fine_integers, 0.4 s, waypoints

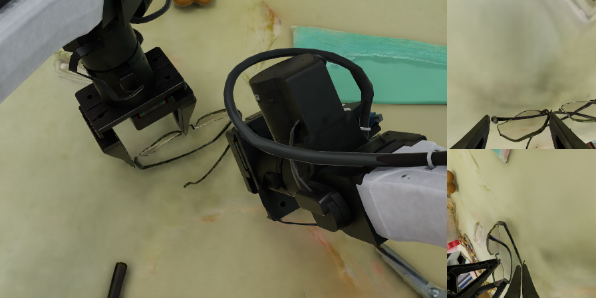R 390 -22 38, 54 37 -75, -65 -38 -65, 0. L 409 76 33, -11 -23 -97, 51 -85 14, 63. Camera 6 0 700, 51 0 -86, 0 -100 0
38958,-2222,3760,-21498,12136,-4053,0,40850,7617,3310,28359,7647,-2458,6261

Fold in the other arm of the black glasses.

39454,-1414,2579,-21654,12053,-4015,0,41478,7308,4873,28142,7503,-1951,5772
